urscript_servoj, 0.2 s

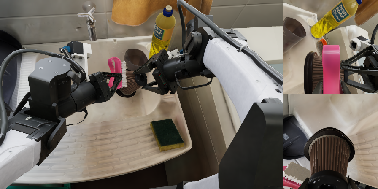R joints -7 93 68 -56 -45 36, 324 -101 405, 21 69 -70, -55 -51 -66, 46. L joints -22 73 31 18 26 -41, 318 -26 424, 60 -71 -36, -28 -61 74, 22. Camera 36 -20 870, 45 -14 -88, -11 -99 10
servoj([-0.1268, 1.6191, 1.1825, -0.9753, -0.7767, 0.6280]) # right
rq_move(128) # right
servoj([-0.3800, 1.2724, 0.5481, 0.3060, 0.4611, -0.7221]) # left
rq_move(195) # left

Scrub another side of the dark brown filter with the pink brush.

rq_move(252) # right
servoj([-0.4087, 1.3052, 0.5114, 0.3348, 0.4367, -0.7383]) # left
rq_move(255) # left
